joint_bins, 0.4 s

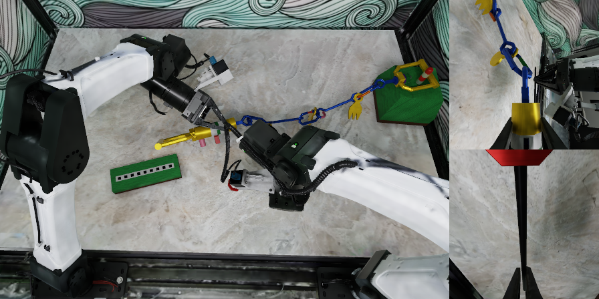R joints 47 88 58 -61 7 -36, 188 -134 75, 8 -9 -99, 99 -12 9, 5. L joints -23 126 100 -67 64 28, 320 3 138, -38 -82 -42, -55 -17 82, 28. Camera -2 -18 698, 42 3 -91, 2 -100 -2

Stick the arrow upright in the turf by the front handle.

154 120 121 168 134 177 0 131 130 126 120 132 136 0
